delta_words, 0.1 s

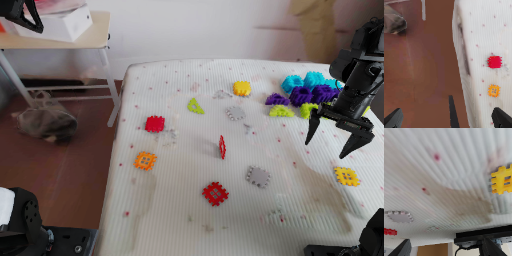R 331 414 320, -20 92 -34, 87 1 -49, 76. L -309 180 391, 5 88 47, 100 -1 -8, 95. Camera 501, 3 75 67, 100 -3 0

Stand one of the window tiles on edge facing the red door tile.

R right 36 down 9 near 10 tipaway 1 ccw 11 open 1 L right 0 open 1
